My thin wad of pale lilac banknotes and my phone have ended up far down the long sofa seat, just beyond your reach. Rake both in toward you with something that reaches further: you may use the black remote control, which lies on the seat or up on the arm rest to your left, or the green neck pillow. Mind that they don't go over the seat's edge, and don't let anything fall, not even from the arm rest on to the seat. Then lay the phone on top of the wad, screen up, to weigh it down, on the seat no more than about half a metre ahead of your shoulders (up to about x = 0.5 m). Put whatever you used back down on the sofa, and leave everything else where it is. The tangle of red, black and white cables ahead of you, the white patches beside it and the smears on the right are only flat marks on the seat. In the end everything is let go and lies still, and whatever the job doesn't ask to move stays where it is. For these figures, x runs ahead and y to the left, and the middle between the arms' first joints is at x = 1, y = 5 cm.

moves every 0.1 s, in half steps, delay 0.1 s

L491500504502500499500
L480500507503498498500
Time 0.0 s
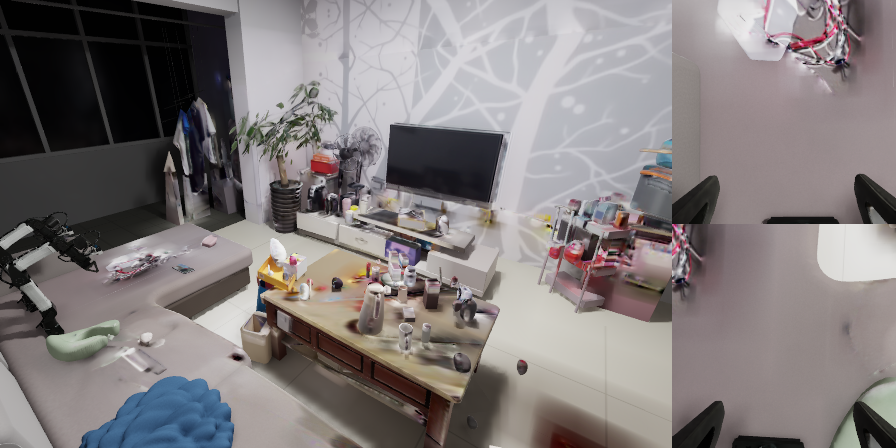C523 R134763687524590537583501444094 L037763757526589537580501441094

L455502516508498494500
L434500526513498491500
L448490521517502490500
L454480521523508488500
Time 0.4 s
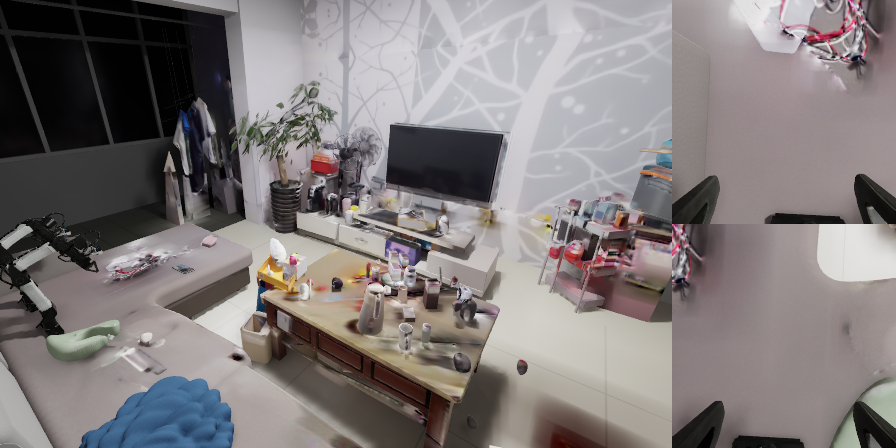C523 R134763687524590537583501444094 L025766761523589539585501448094

L453480524525510487500
L437484529527508486500
L461482524523510488500
L465480523525512489500
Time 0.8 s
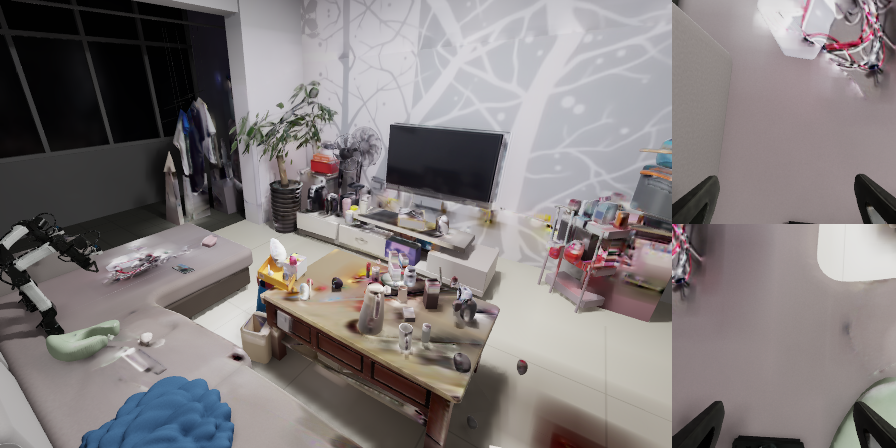C523 R134763687524590537583501444094 L014767764526585545587500451094

L460478527526512488500
L439482532528508487500
L459486525523510491500
L464488529523512491500
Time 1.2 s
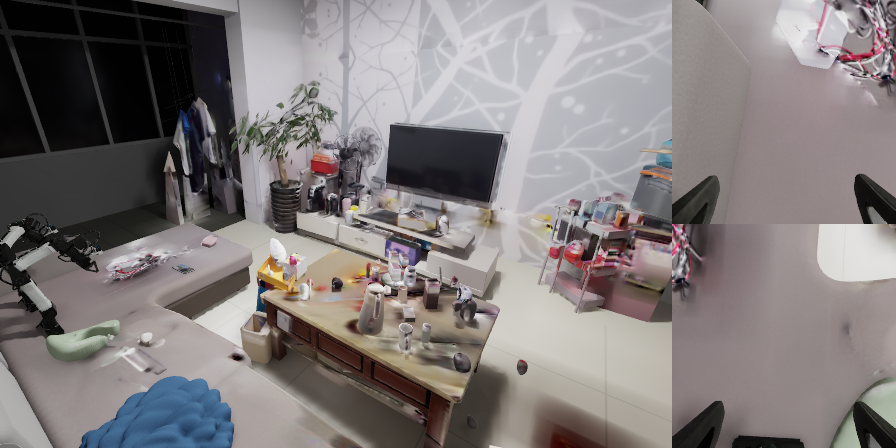C523 R134763687524590537583501444094 L003765767528580553588501453094

L456492535523512488500
L436494542524508485500
L456494535519508489500
L462492533522510489500
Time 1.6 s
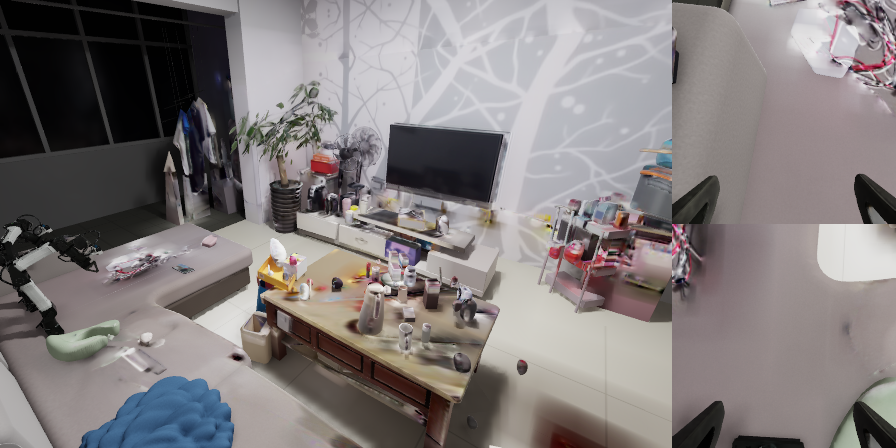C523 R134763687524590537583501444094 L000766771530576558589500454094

L455486533525510489500
L434486538526506488500
L452486533523506491500
L454478536527508493500
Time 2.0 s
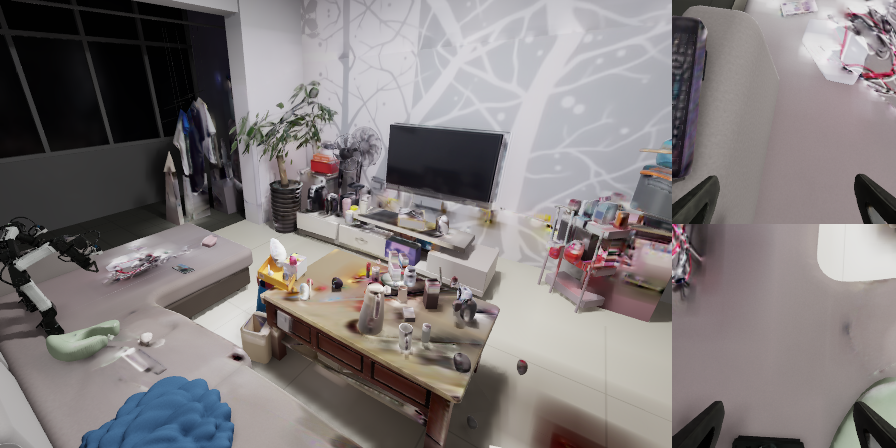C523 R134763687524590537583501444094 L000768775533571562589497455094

L450468537530508493500
L429468542531504492500
L447472536525504494500
L450472534527506493500
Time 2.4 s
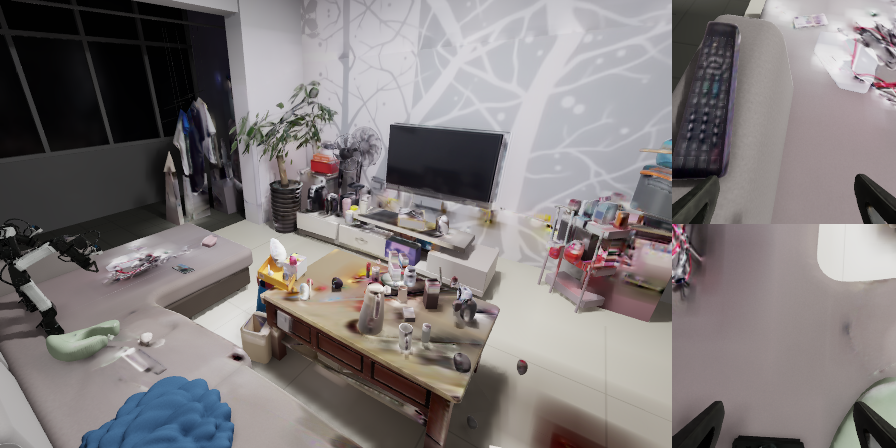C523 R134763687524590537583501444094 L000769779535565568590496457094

L447466536530506493500
L430466539531504492500
L445472533525504494500
L455476530525504494500
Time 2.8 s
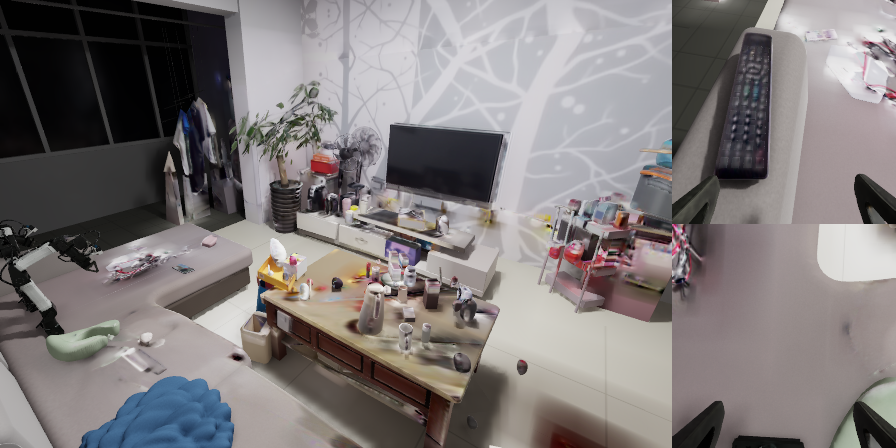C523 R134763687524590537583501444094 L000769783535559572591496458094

L464474526524504495500
L462476526524504495500
L461478524522504496500
L467480522519504496500
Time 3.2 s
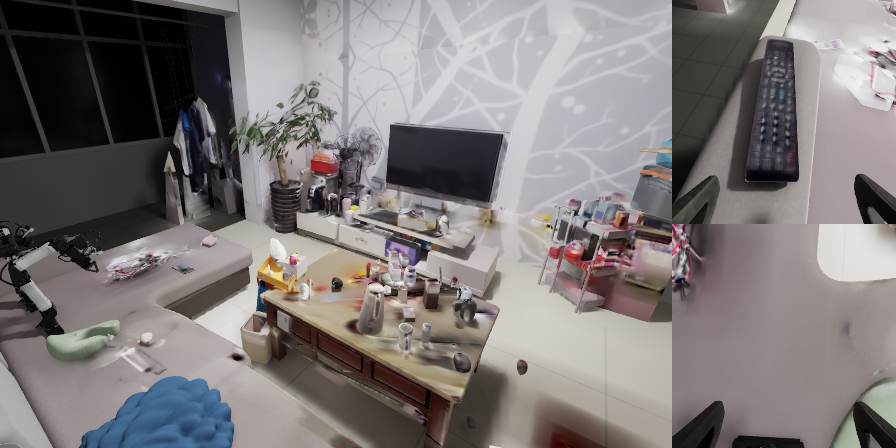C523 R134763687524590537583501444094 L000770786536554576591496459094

L477476517519504496500
L486480515519506499500
L493484510516506498500
L495492511513504498500
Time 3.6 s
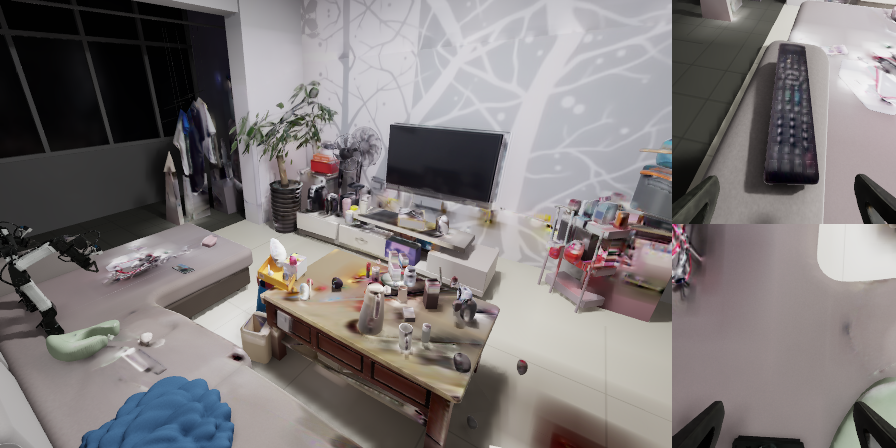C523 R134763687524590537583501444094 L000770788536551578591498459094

L494502509510504497500
L496510508509504496500
L499508506508504494500
L501504504507504492500
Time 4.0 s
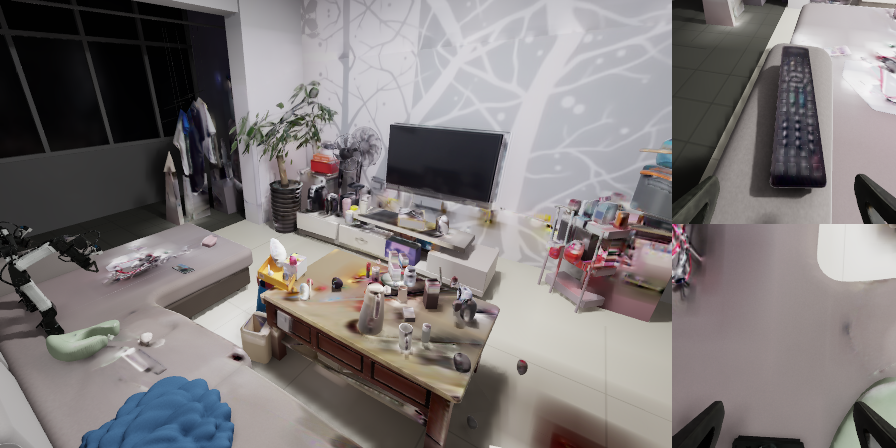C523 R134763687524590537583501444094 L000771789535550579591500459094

L501498504508504494500
L502498503507504492500
L502498503507504492500
L502498503507504492500
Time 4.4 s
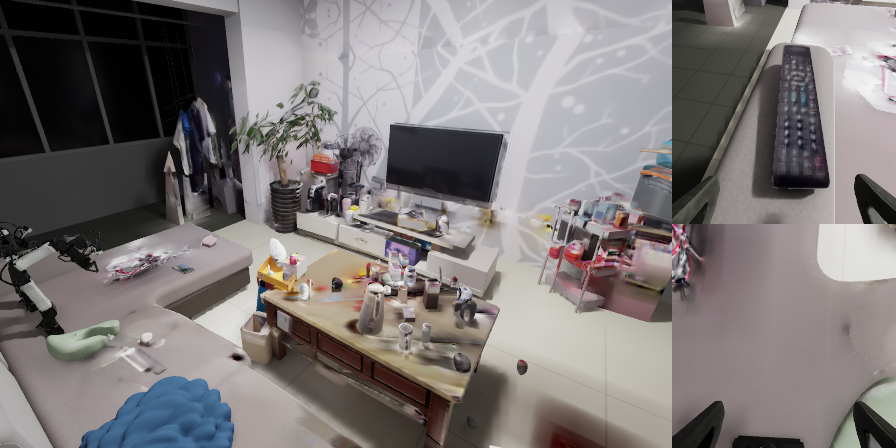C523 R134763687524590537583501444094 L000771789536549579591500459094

L501500502505504494500
L500502500504502495500
hold
hold
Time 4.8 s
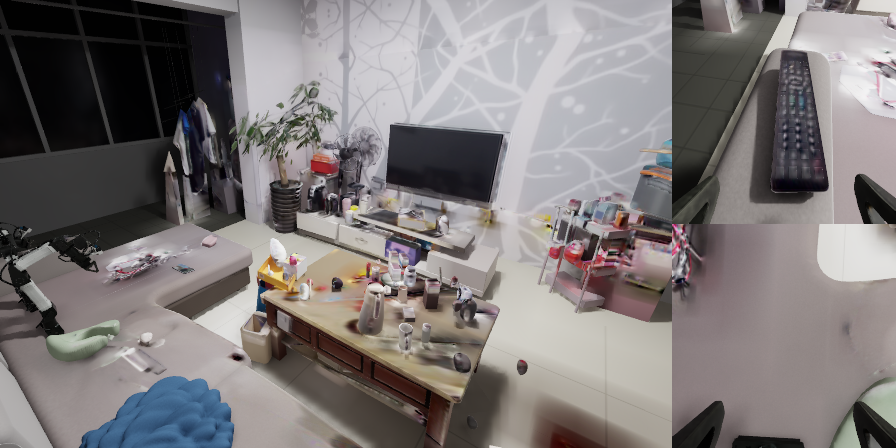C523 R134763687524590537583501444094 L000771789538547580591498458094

hold
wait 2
L502502503
L505506506
L506508508
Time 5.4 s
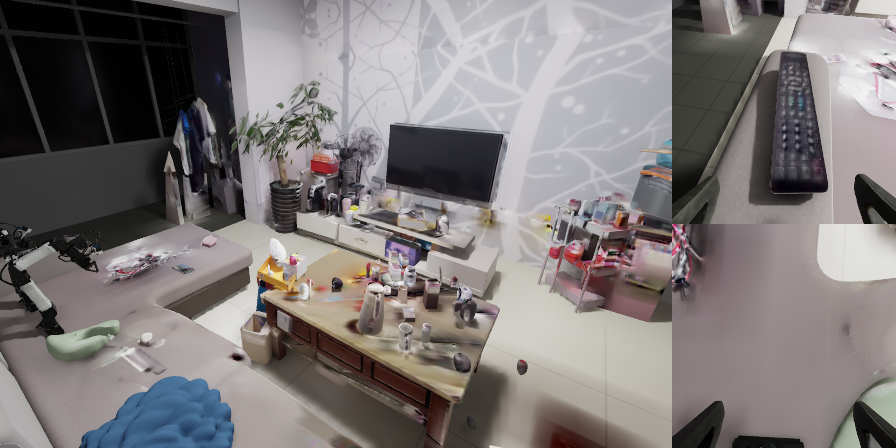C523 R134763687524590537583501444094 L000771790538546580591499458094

L511508512499502498500
L512508513
L514508512
L518512514
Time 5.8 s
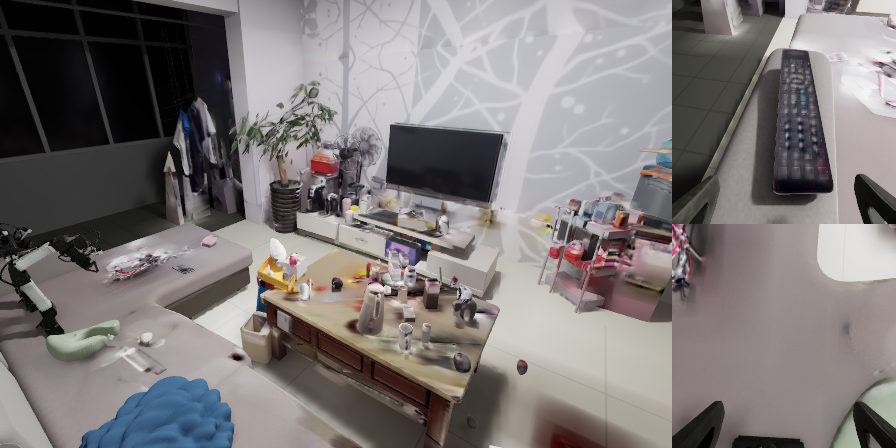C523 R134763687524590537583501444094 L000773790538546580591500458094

L520510517499504498500
L520508517
L519508519499502498494
L517512517498502497494
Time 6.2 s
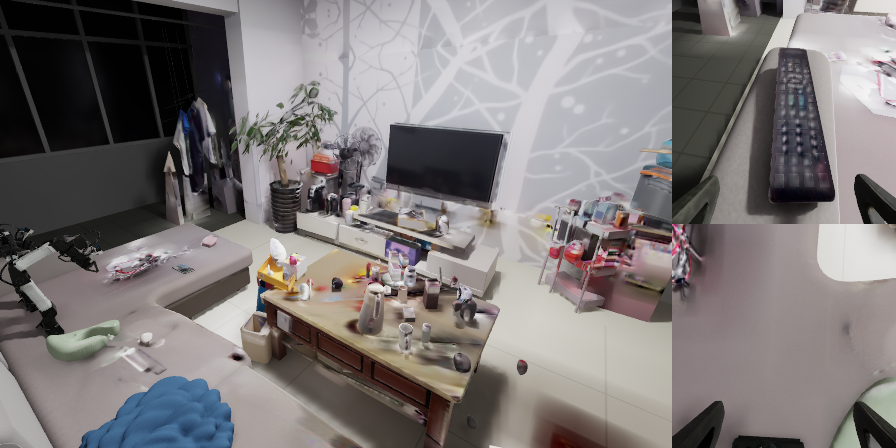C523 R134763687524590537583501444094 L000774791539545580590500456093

L517510517
L517510517
L519512519
L517512517
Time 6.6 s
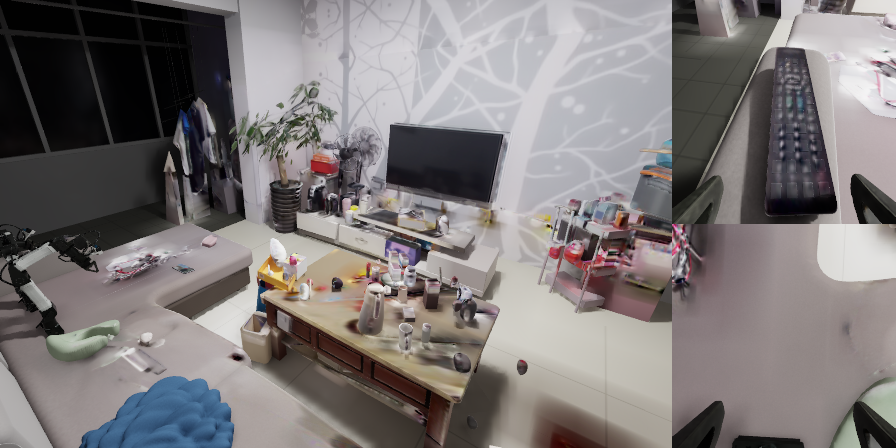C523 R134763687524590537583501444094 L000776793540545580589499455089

L517510517498502497500
L516512518
L515512517
L516516515
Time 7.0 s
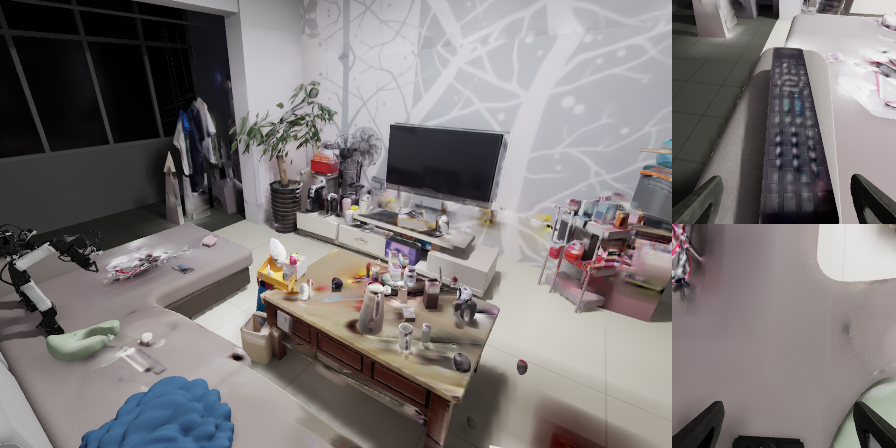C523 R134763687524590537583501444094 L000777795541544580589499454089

L516518515
L513518515
L512518513
L508518511
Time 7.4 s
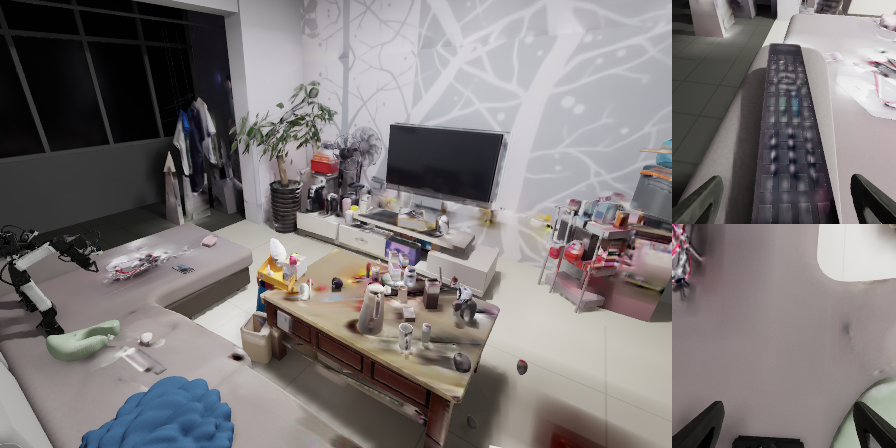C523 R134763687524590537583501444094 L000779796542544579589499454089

L507518510
L507518510
L507520510
L509522509
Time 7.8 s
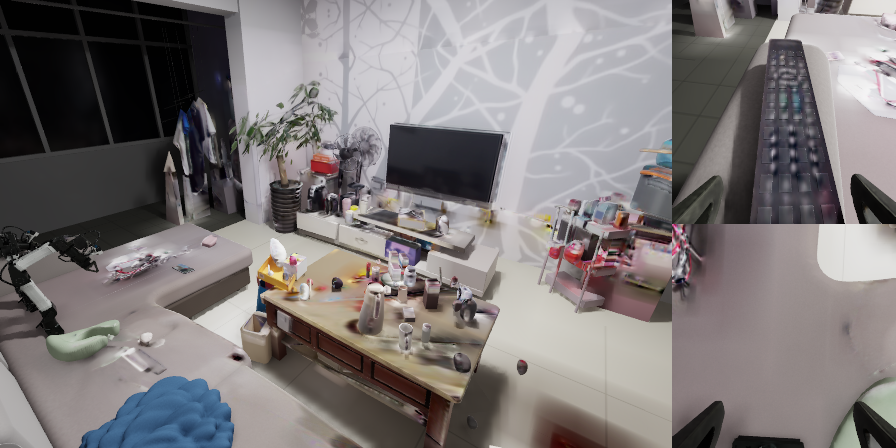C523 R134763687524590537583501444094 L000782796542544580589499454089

L509524509
L507524510
L507522510
L509524509
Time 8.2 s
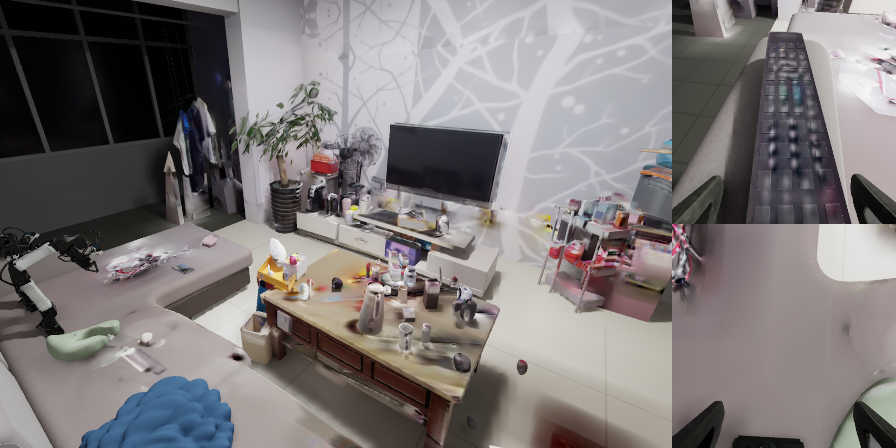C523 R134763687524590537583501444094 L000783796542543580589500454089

L509530506493500498500
L511532505492500496500
L500500500500500500500
hold
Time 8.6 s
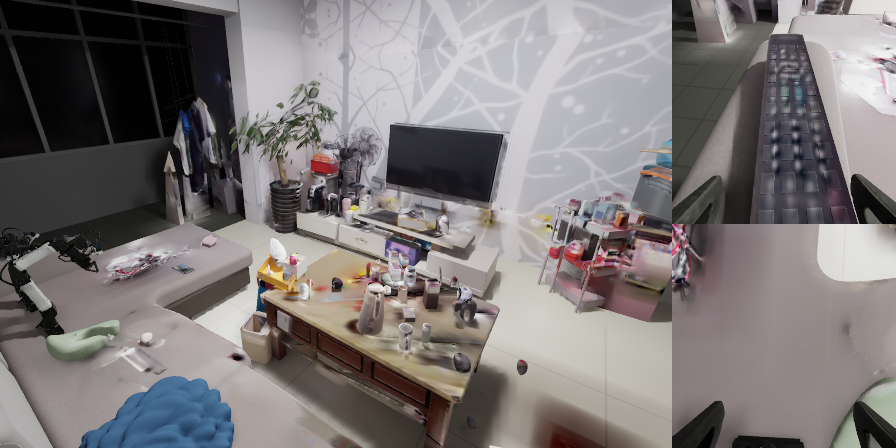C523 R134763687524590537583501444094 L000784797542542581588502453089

hold
L504502502
L504502502499500498460
L504502502499500498460
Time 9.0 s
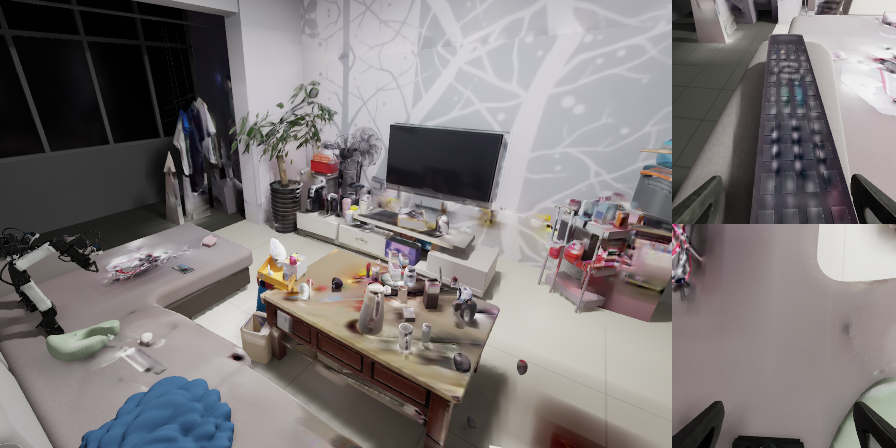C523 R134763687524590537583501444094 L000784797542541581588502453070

L504502502499500498460
L503502500497500500460
L502502499497500500460
L500502500497500500460
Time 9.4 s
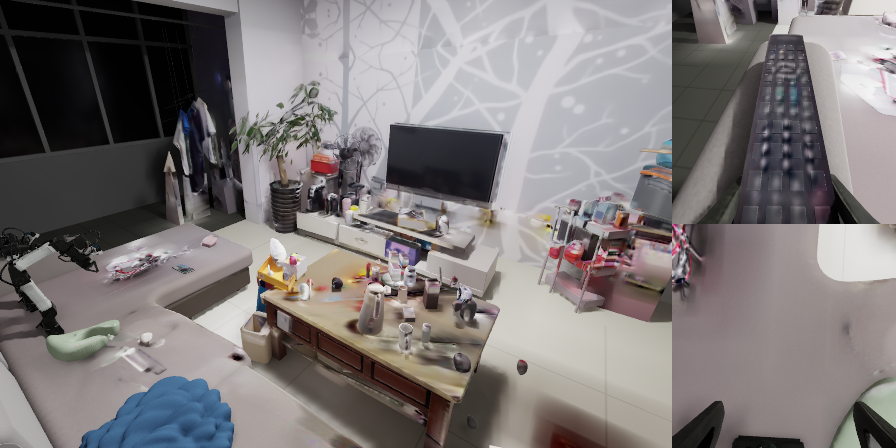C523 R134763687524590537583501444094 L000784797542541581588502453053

hold
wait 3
L501492502
L505482504
L513456511
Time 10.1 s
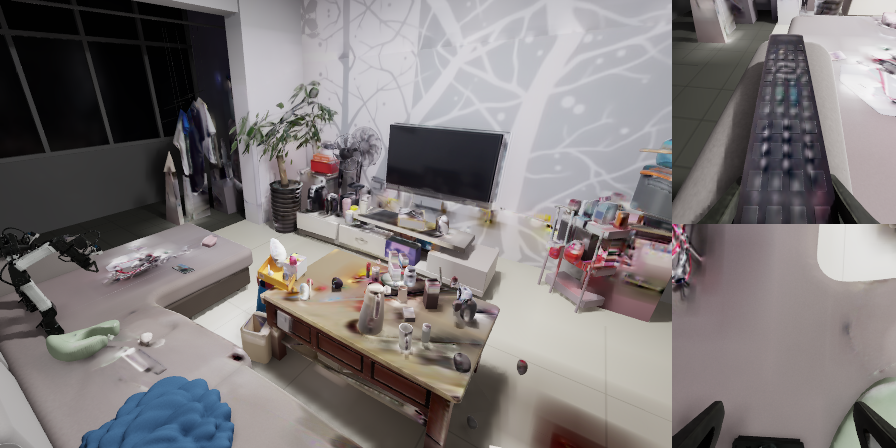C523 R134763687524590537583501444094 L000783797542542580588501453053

L522432516502500503490
L542418526507500510490
L556414533512502516490
L574424533516502525490
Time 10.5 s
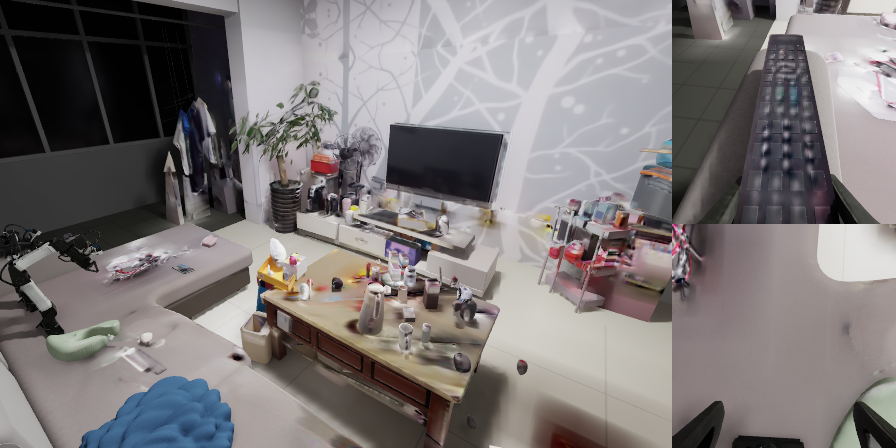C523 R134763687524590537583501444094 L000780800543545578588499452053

L579420534523502535490
L564420530530500538490
L561436532534498540490
L558450535535498541490
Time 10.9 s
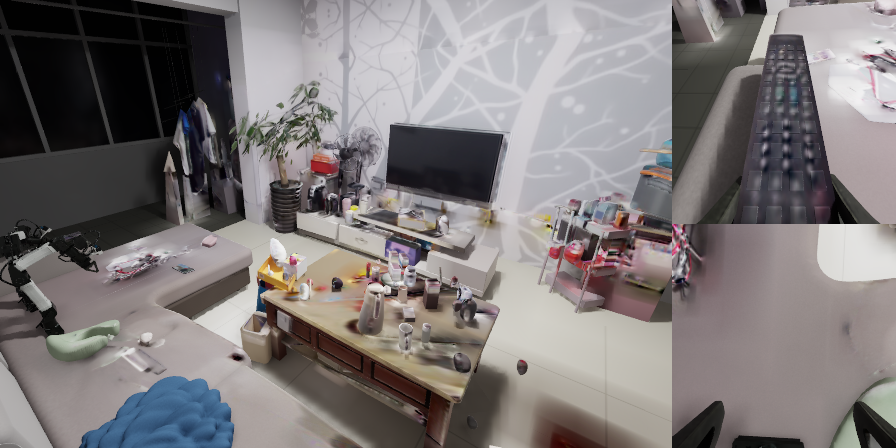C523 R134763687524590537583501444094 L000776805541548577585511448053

L558454539533498542490
L562444544537498544490
L560434545543498545490
L558432542545496544490
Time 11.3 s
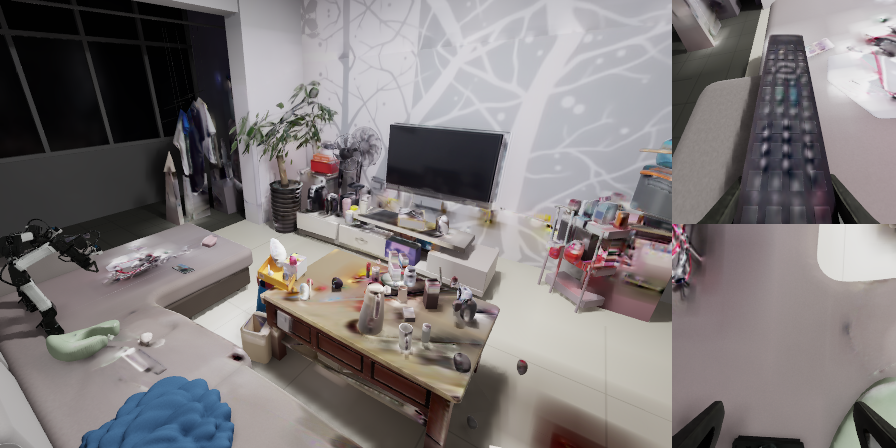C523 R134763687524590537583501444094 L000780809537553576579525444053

L556430546546498546490
L554430550547498547490
L549428551549498546490
L546436556550498545490
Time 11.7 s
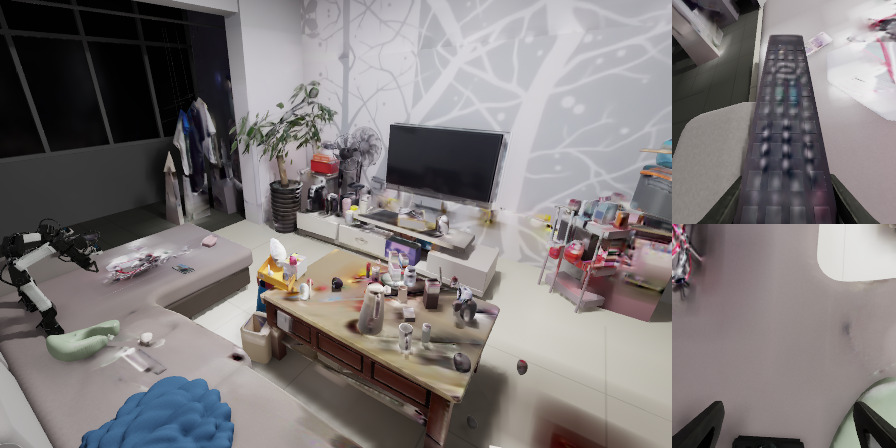C523 R134763687524590537583501444094 L004781815532553578570542443053

L543444563550498545490
L537450564548496542490
L536466576545498541490
L532474581544498540490
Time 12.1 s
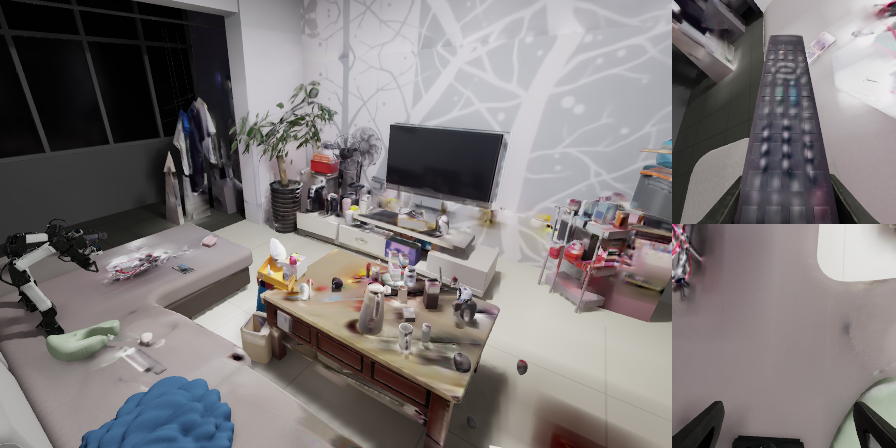C523 R134763687524590537583501444094 L014782821526551582558560445053

L527468582546498539490
L529456588548498539490
L531440594553498538490
L532428598556500536490
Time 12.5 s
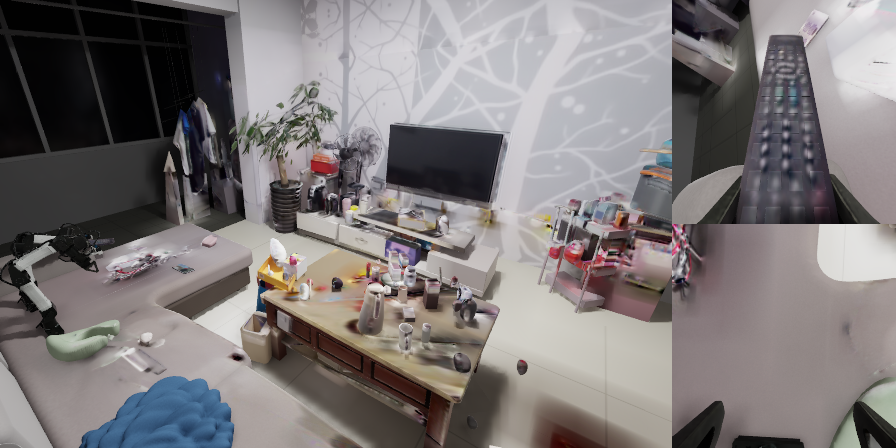C523 R134763687524590537583501444094 L021794829520554582543570443053

L533428600558500535490
L533430600558500535490
L532430598556500533490
L534432597556500533490
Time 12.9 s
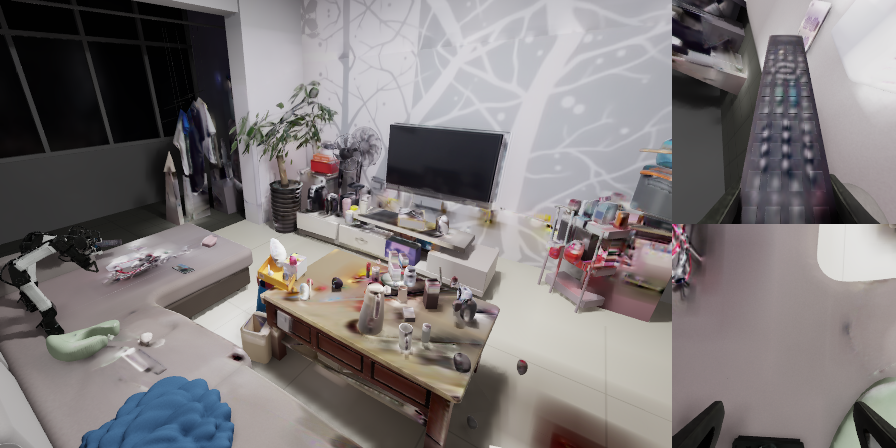C523 R134763687524590537583501444094 L028800840516550585526581448053

L536430597556500533490
L537428594555500531490
L537428594554500530490
L537430594553500528490
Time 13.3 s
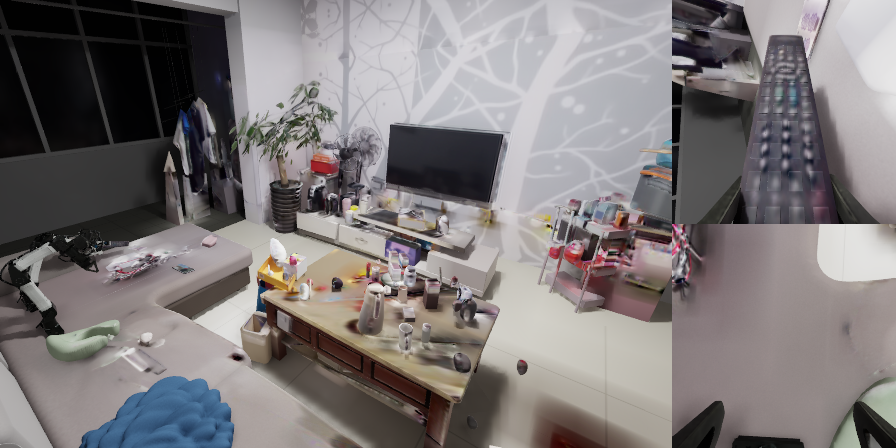C523 R134763687524590537583501444094 L035806851513545588509588454053

L532428588551500525490
L531432586548498522490
L529434588547498520490
L524428577545496514490
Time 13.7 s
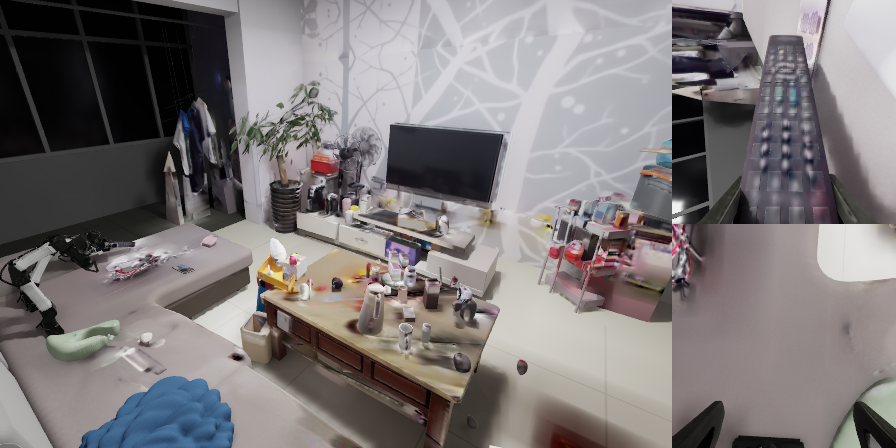C523 R134763687524590537583501444094 L041811863511540591494592461053

L520432575541496509490
L516432570536496506490
L512430568534496502490
L509440556528494502490
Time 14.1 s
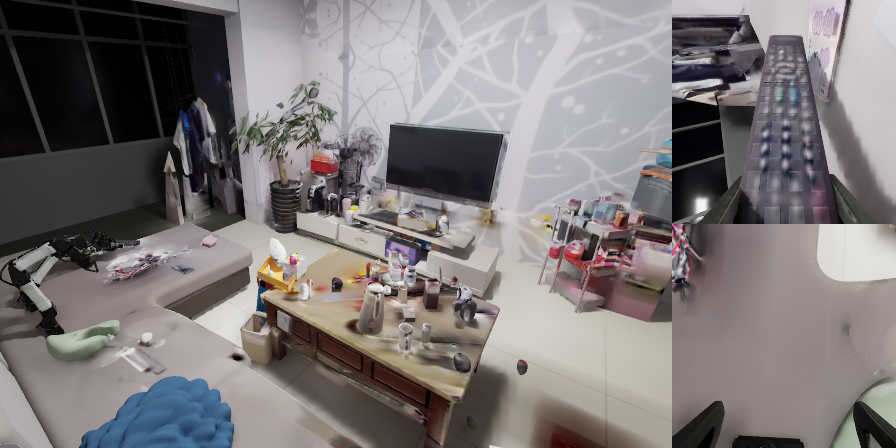C523 R134763687524590537583501444094 L044812872511534593489594467053

L506450545524494499490
L506456538522494499490
L504458532519494499490
L503454528518494497490
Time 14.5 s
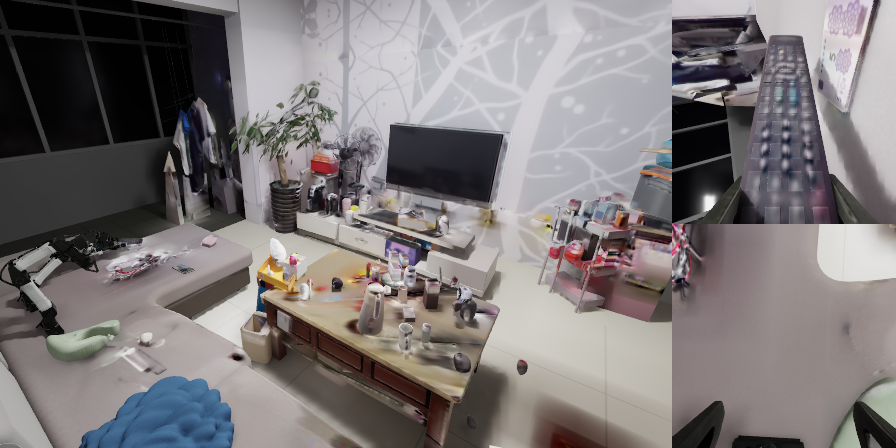C523 R134763687524590537583501444094 L045814878511531594488595470053

L502446526519494496490
L502444526520494497490
L502444526522494496490
L502450526520494497490
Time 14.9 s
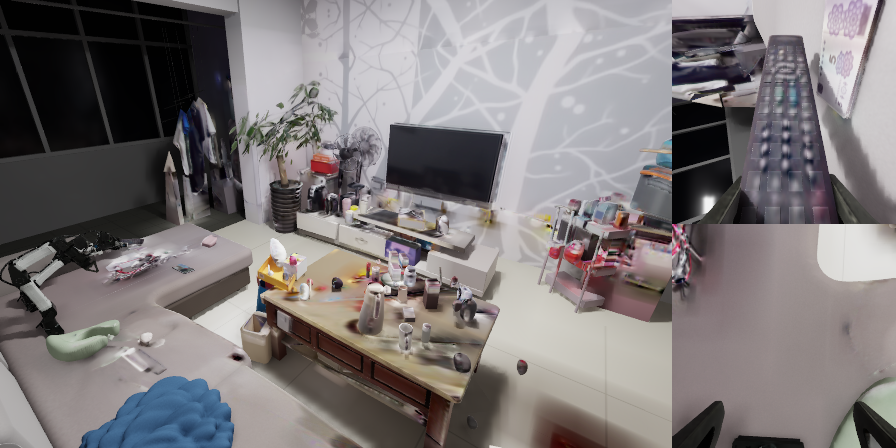C523 R134763687524590537583501444094 L046814881511531594488595470053

L500452520518494497490
L498450514518494497490
L497448510518494497490
L497442510520494497490
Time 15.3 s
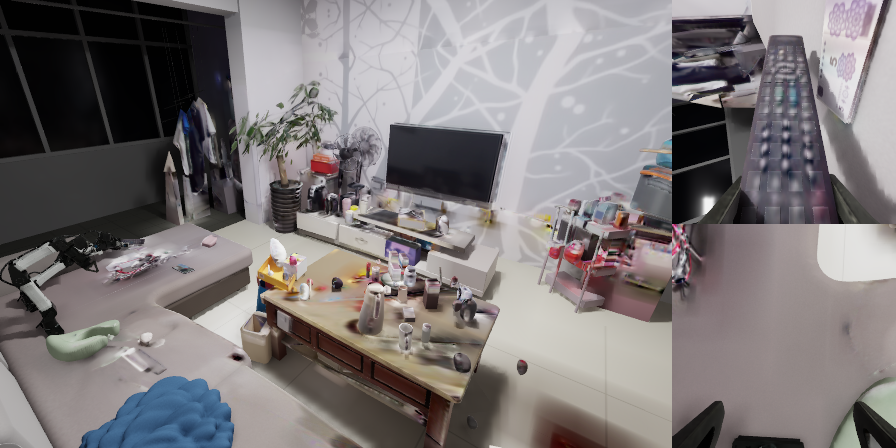C523 R134763687524590537583501444094 L046816882511532594487594469053

L498438511522494496490
L498436511522494496490
L498438511522494496490
L503440510521496495490
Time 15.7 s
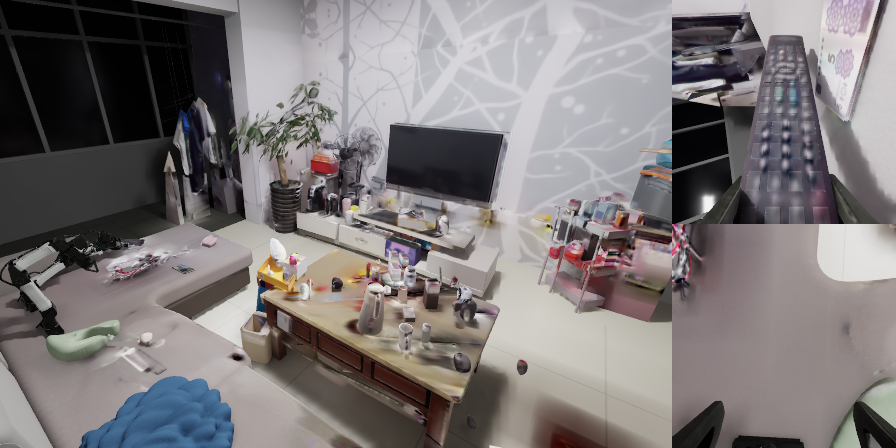C523 R134763687524590537583501444094 L046816882509532594487594469053

L504444509521498495490
L503452508518500494490
L502464506514500495490
L500474503508500497490
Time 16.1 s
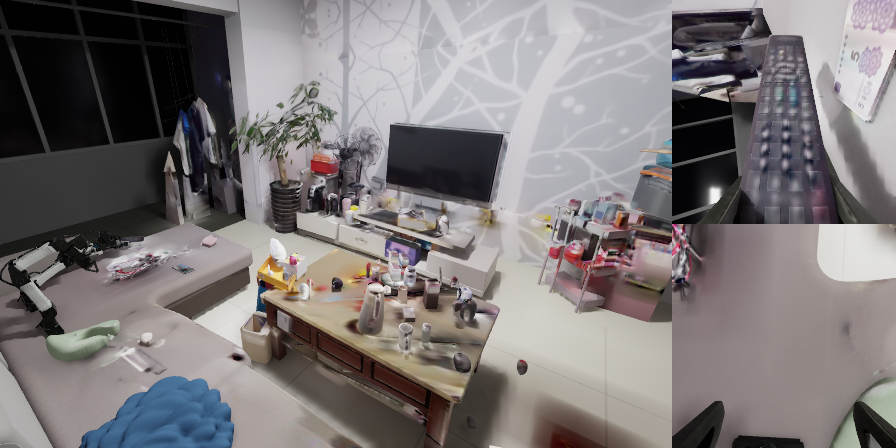C523 R134763687524590537583501444094 L046811883508525596489596476053

L498484501
L500490500
L500492500
L500492500
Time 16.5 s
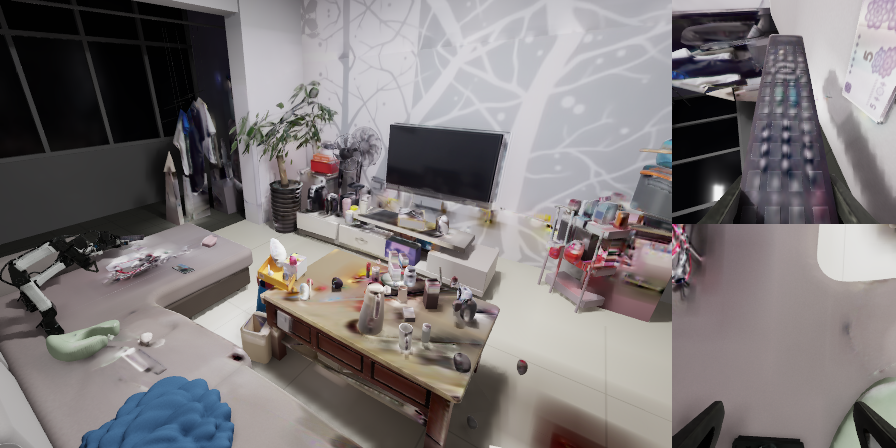C523 R134763687524590537583501444094 L046810884508524597489597477053

L500492500
L500492500
L500494500
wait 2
L499504498
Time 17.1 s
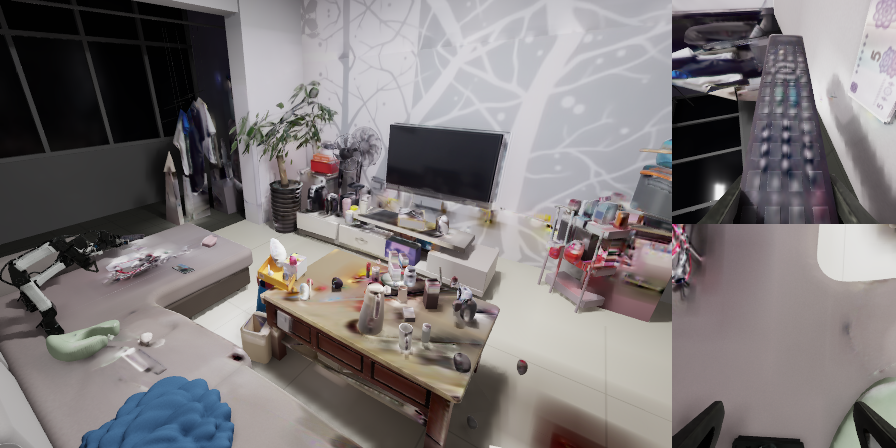C523 R134763687524590537583501444094 L046808884509523597490597478053

L499506498
L499506498
L499506498
L499506498
L502518493491500501490
L505530489485500503490
L514548485482500506490
L523562481479500505490
L526572478478500507490
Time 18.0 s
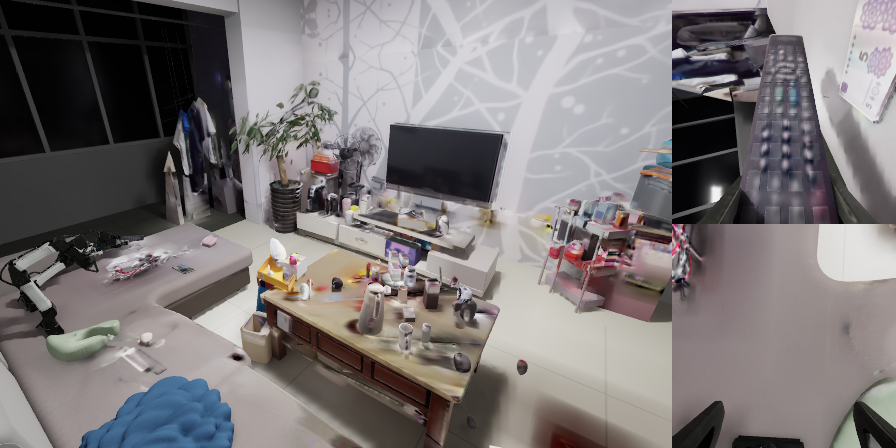C523 R134763687524590537583501444094 L047811883508527596489596474053

L523584478476500508490
L511594477473500507490
L498608477470498510490
L489618475467498509490
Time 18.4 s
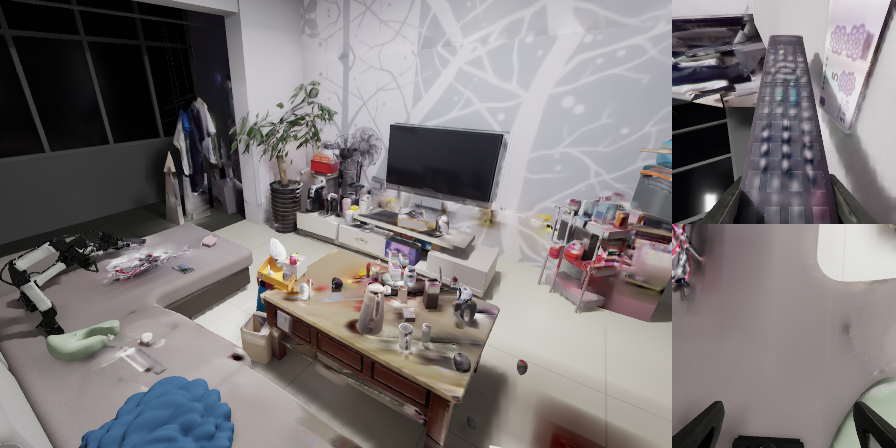C523 R134763687524590537583501444094 L051817880509534594486594467053

L487620472465498510490
L485612466468498511490
L481614454464498512490
L479614441461498514490
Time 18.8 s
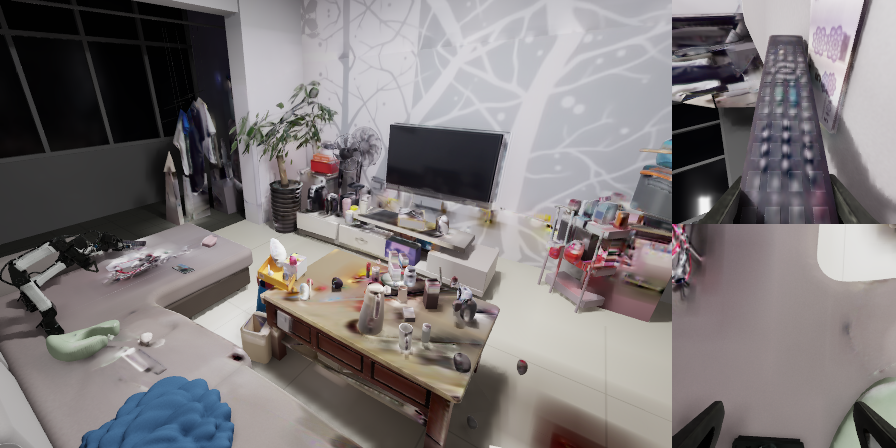C523 R134763687524590537583501444094 L050818879508535593488593466053

L478610432457498516490
L473606423457500519490
L473606416455500520490
L469602404453500520490
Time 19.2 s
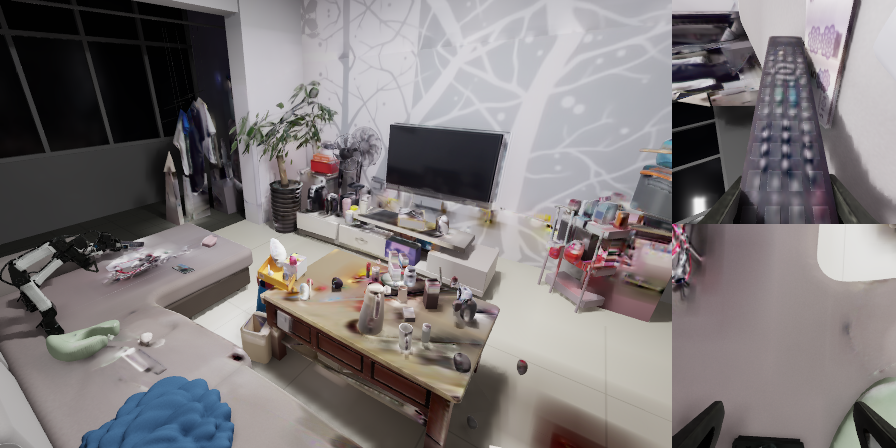C523 R134763687524590537583501444094 L049817873508539592488592462053

L468598395451498521490
L465596384449498522490
L465594377448498523490
L469596394452498523490
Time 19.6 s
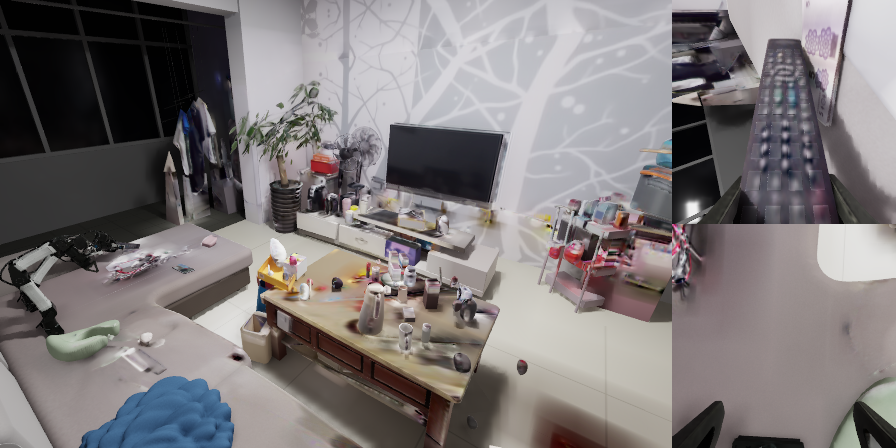C523 R134763687524590537583501444094 L046815862506546589487588455053

L468594392451498524490
L467592383451496524490
L469594394452498523490
L472582407457498522490
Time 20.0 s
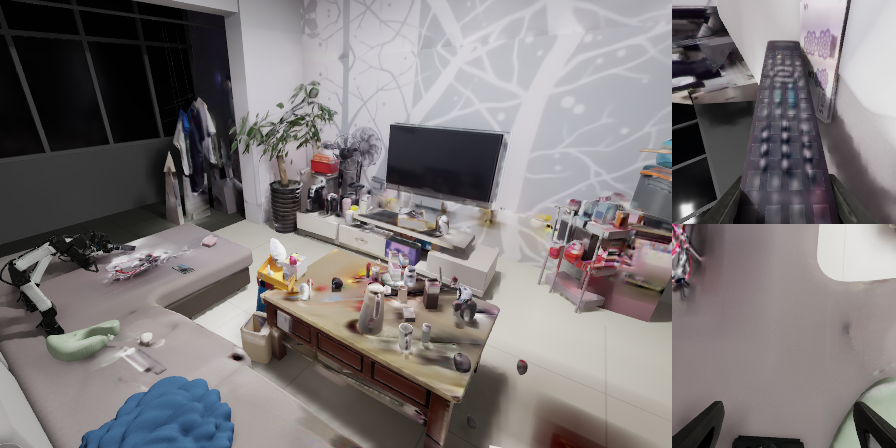C523 R134763687524590537583501444094 L044812852503551586486585450053

L475576422460500520490
L481552444470500517490
L488526467479500513490
L494502492485500511490
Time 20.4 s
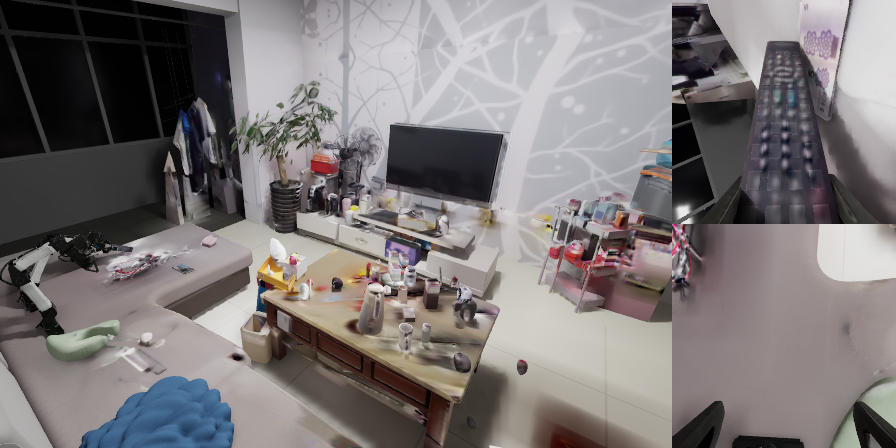C523 R134763687524590537583501444094 L043811849502553585485584448053

L498474511490498510490
L498446528484496512490
L500434544479494515490
L498474534473494517490
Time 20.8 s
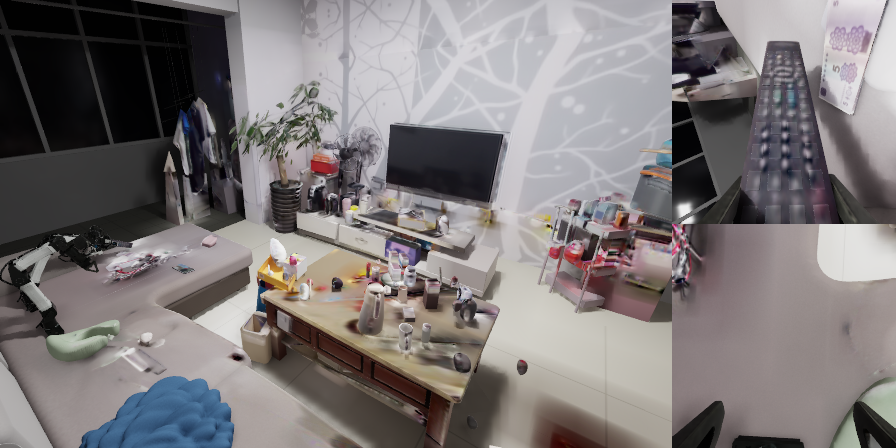C523 R134763687524590537583501444094 L044793856500550586486585450053

L490534510463494520490
L485600483454496521490
L486624478454498519490
L488616477462500516490
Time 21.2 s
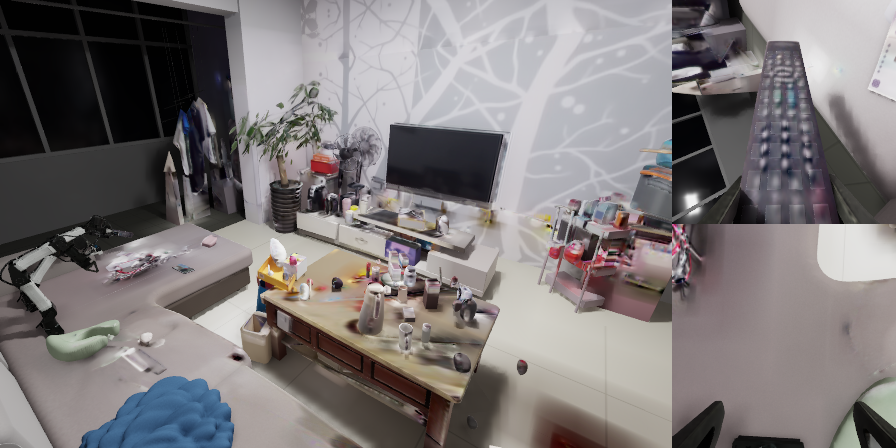C523 R134763687524590537583501444094 L044787859497555583484582445053

L491588484474500512490
L494562492484500509490
L495554496486500508490
L496552498488500507490
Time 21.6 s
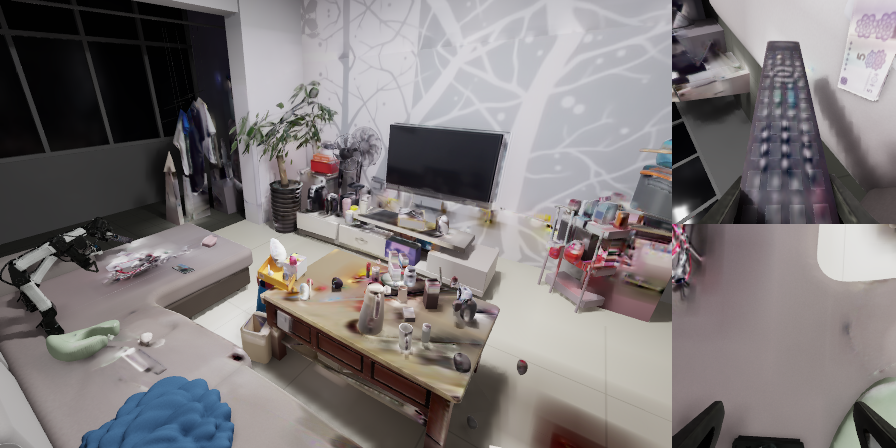C523 R134763687524590537583501444094 L043792858495560580482578440053

L498546497489500505490
L498526497494500505490
hold
L500494500
